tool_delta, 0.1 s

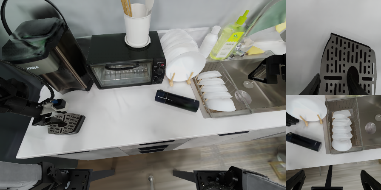R 352 253 214, 0 88 47, 100 1 -2, 93. L -372 503 191, 44 89 6, 17 -2 -99, 47. Camera 563, -1 85 52, 100 1 0

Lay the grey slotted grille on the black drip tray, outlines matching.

R500500500 L500497507501501499499
